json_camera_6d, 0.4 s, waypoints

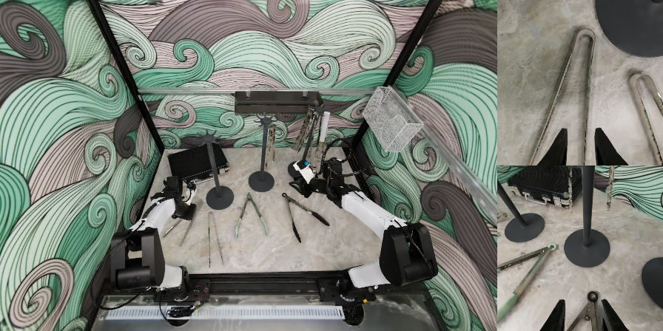R 195 70 869, -65 -7 76, 67 -54 52, 32. L -264 212 893, 5 40 92, 97 20 -14, 26. Camera 887, 0 -65 -76
{"right": {"position": [0.195, 0.070, 0.869], "rotation": [-0.372, -0.841, -0.393, 0.667, -0.537, 0.516], "gripper": 0.032}, "left": {"position": [-0.264, 0.212, 0.893], "rotation": [0.244, -0.894, 0.376, 0.969, 0.204, -0.142], "gripper": 0.026}}

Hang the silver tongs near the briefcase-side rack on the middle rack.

{"right": {"position": [0.249, 0.152, 0.912], "rotation": [-0.685, -0.724, 0.076, 0.650, -0.562, 0.511], "gripper": 0.032}, "left": {"position": [-0.263, 0.214, 0.891], "rotation": [0.247, -0.889, 0.385, 0.967, 0.199, -0.161], "gripper": 0.026}}
